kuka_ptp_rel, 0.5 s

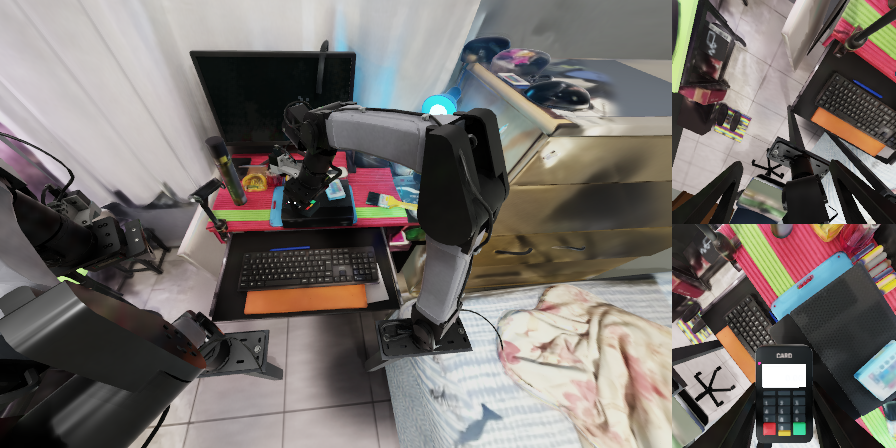R joints 36 107 91 -58 -9 -16, 320 41 141, 12 31 -94, 80 -59 -9, 54. L joints 47 61 67 -86 4 18, 119 350 207, 15 8 -99, 50 -87 0, 92. Camera -85 2 570, 60 -8 -79, -9 -100 4

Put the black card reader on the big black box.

R: PTP_REL {A1 -8.35, A2 28.53, A3 36.62, A4 -11.42, A5 -4.94, A6 -21.76}
R: GRIP(40.8)
